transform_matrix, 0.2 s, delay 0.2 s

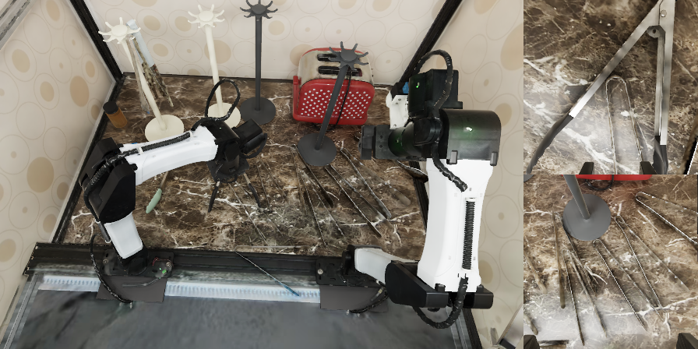R 212 -303 340, 49 1 -87, 2 -100 0, 91. L 257 61 101, 22 7 -97, 46 -88 4, 28. Camera -158 -40 862, 48 0 -88, 4 -100 2
right matrix: 0.869 0.016 0.494 0.212 0.013 -1.000 0.010 -0.303 0.494 -0.002 -0.870 0.340; gripper: 0.091
left matrix: 0.859 0.465 0.216 0.257 0.461 -0.885 0.069 0.061 0.223 0.040 -0.974 0.101; gripper: 0.028

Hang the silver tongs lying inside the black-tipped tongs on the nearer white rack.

right matrix: 0.870 0.016 0.493 0.212 0.013 -1.000 0.010 -0.303 0.493 -0.002 -0.870 0.340
left matrix: 0.861 0.504 0.074 0.236 0.502 -0.864 0.041 0.052 0.085 0.002 -0.996 0.087; gripper: 0.029
